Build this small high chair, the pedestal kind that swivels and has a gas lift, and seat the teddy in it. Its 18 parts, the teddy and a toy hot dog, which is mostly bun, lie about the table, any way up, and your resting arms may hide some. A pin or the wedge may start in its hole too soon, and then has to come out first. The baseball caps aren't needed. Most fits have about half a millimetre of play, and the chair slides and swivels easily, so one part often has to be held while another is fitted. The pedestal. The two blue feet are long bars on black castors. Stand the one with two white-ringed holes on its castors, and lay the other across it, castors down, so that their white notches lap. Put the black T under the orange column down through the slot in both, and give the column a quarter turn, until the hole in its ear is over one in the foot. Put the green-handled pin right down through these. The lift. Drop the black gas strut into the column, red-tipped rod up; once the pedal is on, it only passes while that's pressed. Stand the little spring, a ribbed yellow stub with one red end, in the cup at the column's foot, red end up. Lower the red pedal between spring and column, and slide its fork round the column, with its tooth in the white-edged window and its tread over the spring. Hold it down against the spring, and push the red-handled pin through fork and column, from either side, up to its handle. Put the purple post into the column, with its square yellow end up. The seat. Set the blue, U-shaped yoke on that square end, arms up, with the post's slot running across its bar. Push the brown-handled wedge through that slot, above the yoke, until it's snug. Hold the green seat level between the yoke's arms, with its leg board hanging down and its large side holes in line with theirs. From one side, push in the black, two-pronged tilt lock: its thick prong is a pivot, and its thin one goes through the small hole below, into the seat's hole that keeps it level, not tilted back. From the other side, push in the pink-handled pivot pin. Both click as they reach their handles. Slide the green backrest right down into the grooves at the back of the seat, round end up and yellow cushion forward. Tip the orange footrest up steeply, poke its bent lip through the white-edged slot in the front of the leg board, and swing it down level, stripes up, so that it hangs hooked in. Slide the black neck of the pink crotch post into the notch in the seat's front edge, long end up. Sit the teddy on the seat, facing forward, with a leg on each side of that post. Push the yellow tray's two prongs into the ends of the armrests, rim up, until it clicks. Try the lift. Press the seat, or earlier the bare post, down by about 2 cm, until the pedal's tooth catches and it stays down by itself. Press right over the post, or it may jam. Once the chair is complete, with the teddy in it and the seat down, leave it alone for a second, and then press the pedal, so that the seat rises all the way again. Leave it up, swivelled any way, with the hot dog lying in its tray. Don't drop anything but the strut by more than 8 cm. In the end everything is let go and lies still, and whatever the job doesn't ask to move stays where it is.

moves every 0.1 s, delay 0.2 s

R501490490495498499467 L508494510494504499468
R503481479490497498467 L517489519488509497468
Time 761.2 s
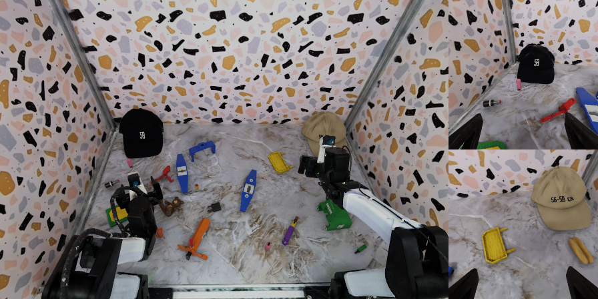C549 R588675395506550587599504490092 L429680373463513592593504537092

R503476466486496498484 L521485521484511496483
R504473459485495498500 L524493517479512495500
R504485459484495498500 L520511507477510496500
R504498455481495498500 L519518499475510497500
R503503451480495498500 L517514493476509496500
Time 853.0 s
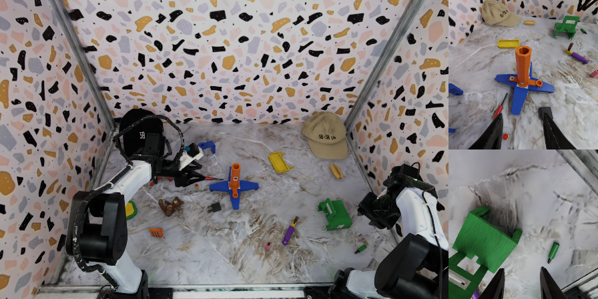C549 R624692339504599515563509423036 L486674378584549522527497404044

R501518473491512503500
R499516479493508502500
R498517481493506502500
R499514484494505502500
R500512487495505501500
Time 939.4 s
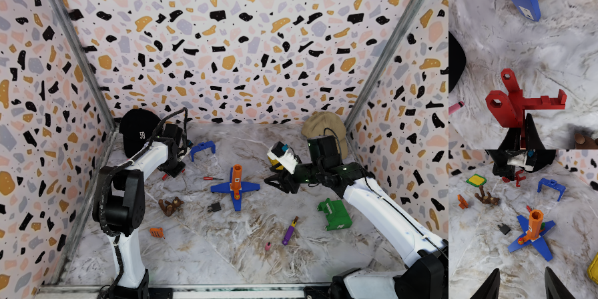C549 R537659364431561539551504586046 L456697397493594532581525446005

R500489489495523502500 L539467493505494480496
R502490490495525503500 L541465492504493479496
R502493491496522503500 L536467493504494481496
R503494491496523504500 L538466491503494480496
R504496492495525505500 L539466488502494479496
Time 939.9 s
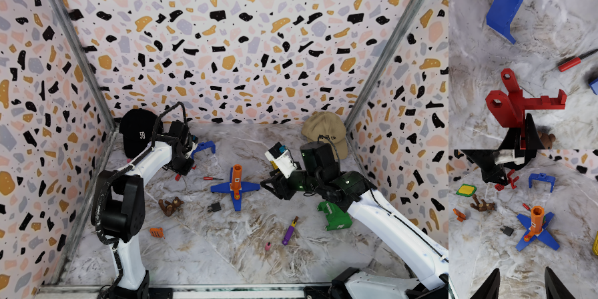C549 R534654357439563548569511572046 L469690394509594533589508454005

R503497493496522505500 L535468489502495481496
R504496493497523506500 L538466486501495479496
R505496494497524507500 L539465484500495478496
R504496495498522507500 L535468485500496480496
R505496495498523509500 L536467482498496480496
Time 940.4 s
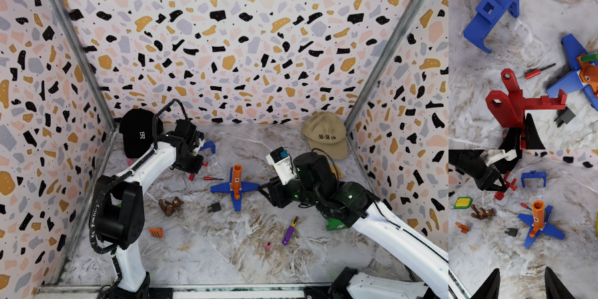C549 R532653350447563557582520554046 L482683389527590533592486462005

R505497495499525510500 L537467480497496479496
R505497496499522509500 L533470481497497481496
R504496496500523510500 L534468479497497480496
R504497496500524511500 L535467476495497478496
R504498496501522510500 L531471478496498481496
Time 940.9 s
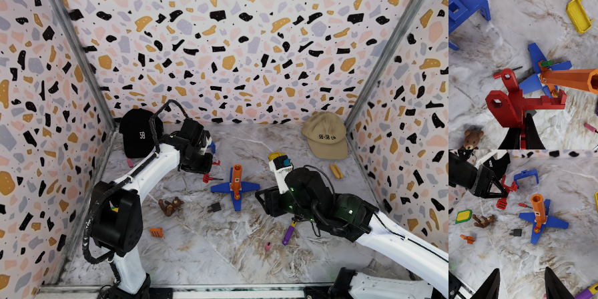C549 R531653346454561564588528537046 L493676383541586529590468469005

R504498496502523511500 L532472474494499480496
R504498496503525512500 L533474471492499479496
R504498497503522511500 L528477474494499482496
R502500496504523513500 L530476471492500481496
R501503495505524514500 L531475469491500480496
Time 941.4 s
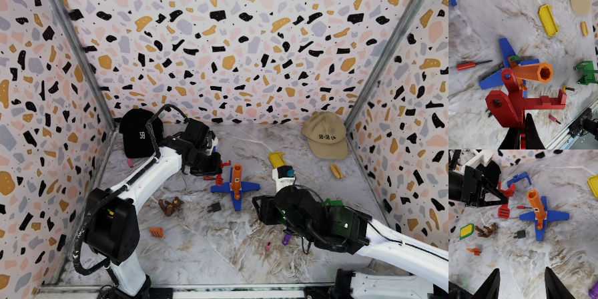C549 R528654340460558571590538520046 L503670375556580522583448478005

R500504496506521512500 L526478474493500483496
R495508494507520514500 L527479470491501482496
R491511491510521517500 L528480466489501480496
R492508494509518515500 L523482471492502483496
R492514497509514512500 L521486470492503484496
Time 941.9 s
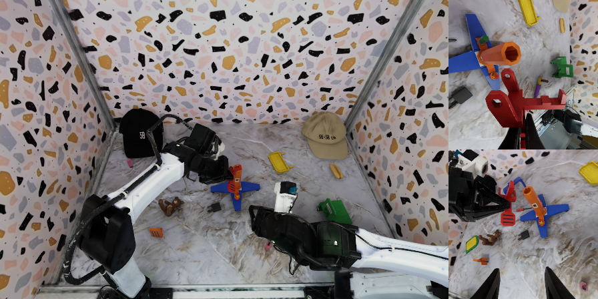C549 R526659334467551579587548505046 L512666365568572513573433489005

R496516503508512511500 L519489473493503485496
R496521503508509508500 L518493472492503485496
R495515502507507506500 L515491477495503487496
R496503504506506507500 L511494483498503489496
R498494505506505506500 L507496487501503490496
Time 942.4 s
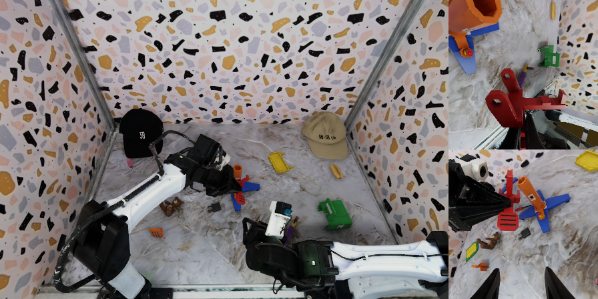C549 R523670332470546584585553501046 L518668355576565503565424500005

R501493505505505505500 L505499487502503492496
R502494504505504503500 L505499488502503493496
R503496504505504502500 L505496490503503493496
R503496504505504501500 L505495491504503493496
R503497503504503501500 L504495491504503493496
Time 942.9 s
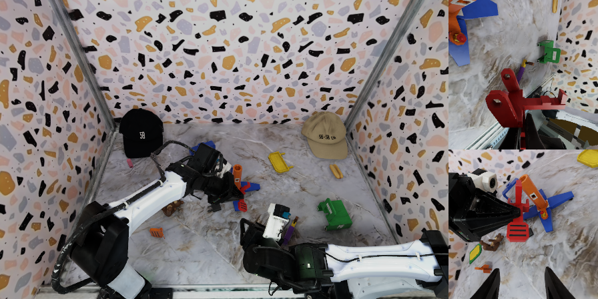C549 R521669332470543585582557500046 L519672352578562500562422504005

R502497502502502500500 L504495490503504493496
L504495490503504493496
L504493492504504494496
L503491493504503494496
L503489494504503494496
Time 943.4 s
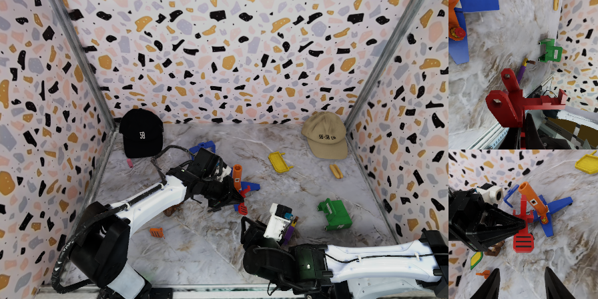C549 R522668333472540587582558500046 L519675351579561500561421504005

L503489493504503495496
L503489493504503495496
L503489493504503495496
L502490495503503496496
L502494497502502497496
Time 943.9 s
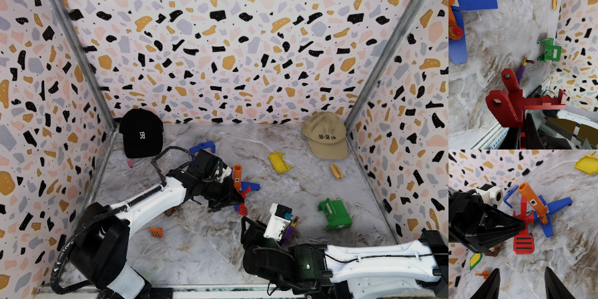C549 R523668333472540587582557500046 L519673350581559500559419502005

L501499499
hold
R498499500
R498499500
R498499500
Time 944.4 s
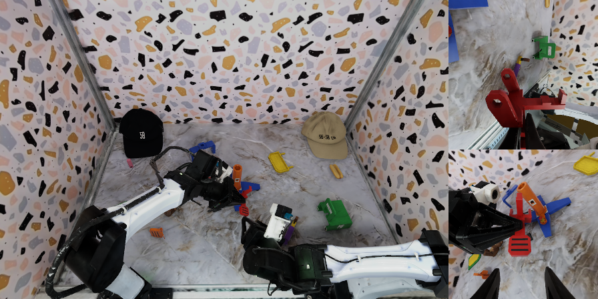C549 R523668333472540587582557500046 L520672349582557500557418501005

R498498500
R498498500
hold
hold
hold
hold
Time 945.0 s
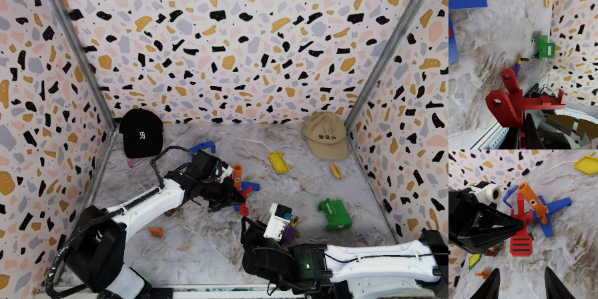C549 R522668333472541587582557500046 L520672349582557500557418500005

hold
R500499500
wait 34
R495504508
R492507516500499499500
R491508515
R492513515500498497500
R492516512500497497500
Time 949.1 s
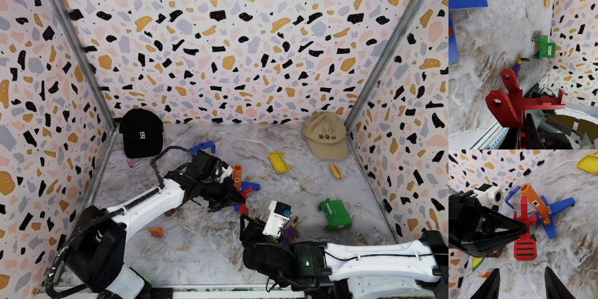C549 R521667336472539587580559499046 L520672349582557500557418500005

R494518513500498496500
R496519511500498496500
R496517507499498496500
R498517506499499496500
R499517507499500496500
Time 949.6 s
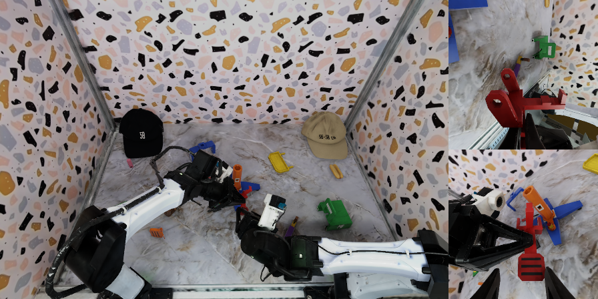C549 R518668341470539587580560501046 L520672349582557500557418500005

R500518508499500496500
R500518509499500496500
R500518506499500496500
R501518503499499496500
R501517500498499496500 L501498499
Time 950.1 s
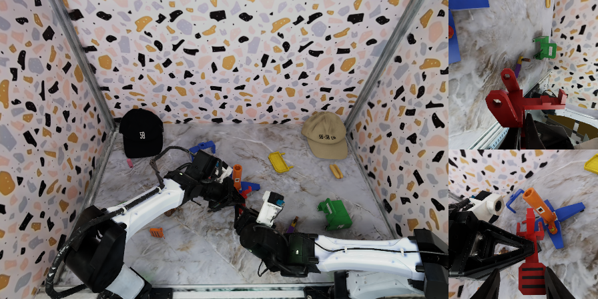C549 R518668344471538588579561500046 L519672349582558500558418500005

R502517500498499496500 L501498499
R502517499498499495500 L501497499
R502517500498499495500 L501498500
R502516499498499495500 L502497500
R502514499498499496500 L502496500
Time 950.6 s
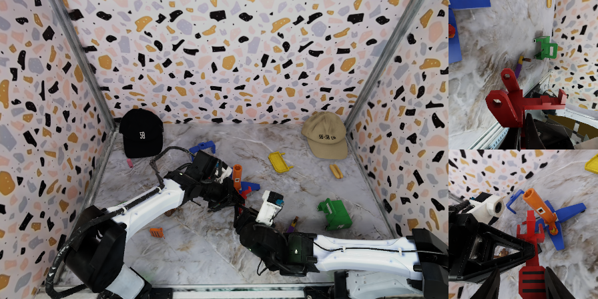C549 R518669344471538588579561500046 L519673349581558500558419501005

R501511498498499497500 L503494500
R501509498498499497500 L503494501
R501504499 L503495501
R501495501 L501498502
R500492501502501502500
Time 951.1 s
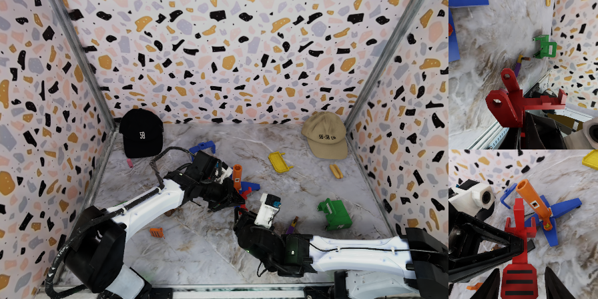C549 R518675344472542586583556500046 L520672349582557499557418500005

R500492501502501502500
R500492502502501502500
R500492502502501502500
R500492501502501502500
R500492501502501502500 L499502501
R500493501 L499502500
R499494501 L499503500
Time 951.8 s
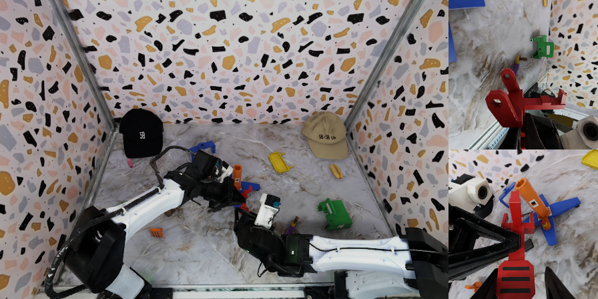C549 R519674344472542586583556499046 L520671349583556499556417499005

R499496501 L499503500
R498497501 L499503500
R498497500 L499502500
R498498500 L499502499
hold
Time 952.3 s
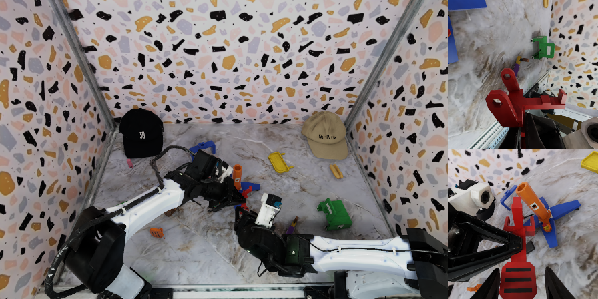C549 R519673344472540587582557500046 L520671349582557500557418500005

hold
hold
hold
hold
R500501500500500500472
R500501500500500500472
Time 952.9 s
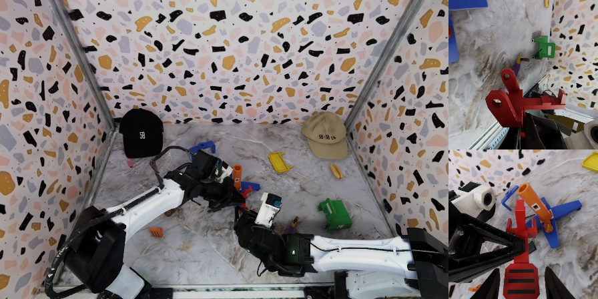C549 R518673344472540587582558500040 L519672349582557500557418500005

R500501500499500500486
R501501500499500500488
R500501500500500500488
R500501499500500500488
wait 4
L500500500500500500514
L500501500500500500510
L500501500500500500507
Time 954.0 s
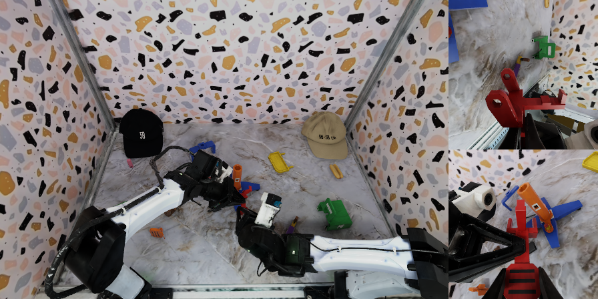C549 R518673344472540587582558500031 L519672349582557500557418500007

hold
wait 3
L491495499501502500500
L481489497503504500500
L471485504508508501500
L464480512513511501500
